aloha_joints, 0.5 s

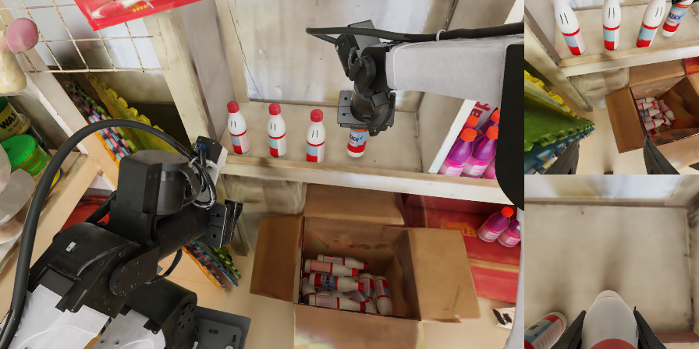R joints 29 119 92 -36 16 24, 463 -25 584, 52 -1 -85, 1 -100 2, 40. L joints -12 18 22 -44 -1 -1, 192 195 619, 76 -13 -64, -17 -99 0, 56. Camera -75 20 1043, 61 22 -76, 23 -97 -10
[-0.210, 0.320, 0.379, -0.760, -0.025, -0.019, 0.61, 0.503, 2.070, 1.612, -0.631, 0.276, 0.418, 0.44]

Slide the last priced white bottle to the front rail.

[-0.210, 0.320, 0.379, -0.760, -0.025, -0.019, 0.62, 0.587, 2.038, 1.620, -0.757, 0.480, 0.801, 0.32]
